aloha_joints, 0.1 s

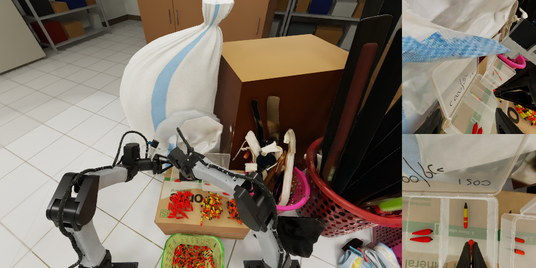R joints 47 119 100 -52 20 42, 367 -3 59, 45 -1 -89, 2 -100 2, 4. L joints -8 108 60 15 59 1, 417 103 93, 30 -91 -29, -79 -40 46, 60. Camera -91 -52 800, 70 0 -71, -1 -100 -2
[-0.148, 1.884, 1.041, 0.254, 1.029, 0.015, 0.64, 0.818, 2.084, 1.742, -0.900, 0.343, 0.740, 0.05]

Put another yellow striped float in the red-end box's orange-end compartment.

[-0.148, 1.884, 1.041, 0.254, 1.029, 0.015, 0.64, 0.794, 2.124, 1.698, -0.796, 0.327, 0.712, 0.00]
